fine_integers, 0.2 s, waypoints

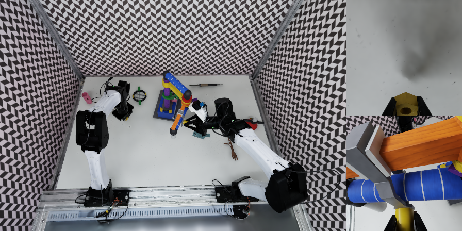R 281 -71 211, 23 86 -45, 89 -38 -26, 20. L 409 255 40, 2 5 -100, 77 -64 -2, 24. Camera -92 19 943, 49 -3 -87, -3 -100 2
28087,-7061,21130,-19075,-10593,-9330,1961,40947,25471,4044,-28114,-13129,-593,2424

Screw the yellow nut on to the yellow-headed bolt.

28117,-7068,21122,-19088,-10590,-9323,0,39148,26928,10269,-29710,-9891,-2979,0
